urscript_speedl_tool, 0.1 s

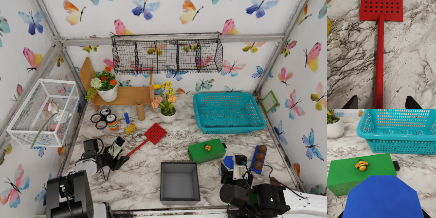R 267 729 310, -4 40 91, 100 0 5, 62. L -207 835 414, 56 64 52, 69 -2 -72, 54. Camera 886, -1 76 65, 100 1 0

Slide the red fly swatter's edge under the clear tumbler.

speedl(in_tool([-0.004, -0.008, -0.003, 0.05, -0.03, -0.05]), a=5) # right
rq_move(198) # right
speedl(in_tool([-0.005, 0.000, -0.003, 0.00, 0.00, 0.00]), a=5) # left
rq_move(106) # left
